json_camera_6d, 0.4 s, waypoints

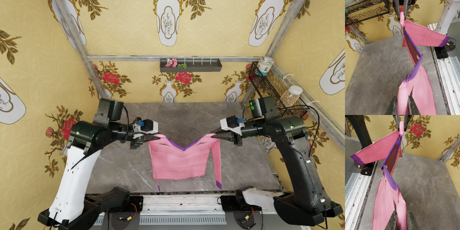R 161 76 543, -90 22 37, -4 -90 43, 12. L -58 78 528, 87 18 46, 2 91 -40, 12. Camera 877, 0 -64 -77
{"right": {"position": [0.161, 0.076, 0.543], "rotation": [-0.430, -0.377, -0.820, -0.036, -0.901, 0.433], "gripper": 0.012}, "left": {"position": [-0.058, 0.078, 0.528], "rotation": [0.489, -0.363, -0.793, 0.024, 0.914, -0.404], "gripper": 0.012}}

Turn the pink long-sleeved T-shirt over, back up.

{"right": {"position": [0.158, 0.045, 0.500], "rotation": [-0.372, -0.184, -0.910, 0.002, -0.980, 0.198], "gripper": 0.000}, "left": {"position": [-0.062, 0.052, 0.497], "rotation": [0.475, -0.205, -0.856, 0.053, 0.977, -0.205], "gripper": 0.000}}
